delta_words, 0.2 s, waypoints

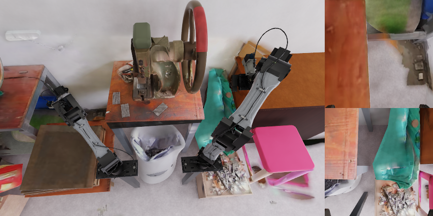R 355 605 466, -3 88 47, 100 1 5, 92. L -657 1023 556, -52 85 4, 0 -5 100, 79. Camera 919, 0 87 50, 100 0 0

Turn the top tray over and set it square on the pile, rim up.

R right 0 L right 1 down 18 near 44 tipnear 2 ccw 1 tipright 1 open 1
